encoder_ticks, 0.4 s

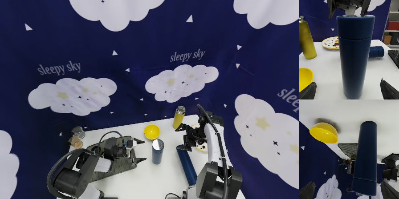R joints -17 88 79 -85 -42 71, 271 -193 211, 14 65 -74, -99 4 -15, 92. L joints -16 94 18 65 68 11, 238 0 140, 10 -99 -8, -99 -10 0, 92. Camera -59 -38 865, 70 0 -72, 0 -100 0
1855,3050,2945,1081,1575,2859,92,1868,3115,2251,2784,2824,2168,92

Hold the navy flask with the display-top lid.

1849,3043,2940,1089,1551,2878,92,1864,3111,2250,2772,2838,2171,92
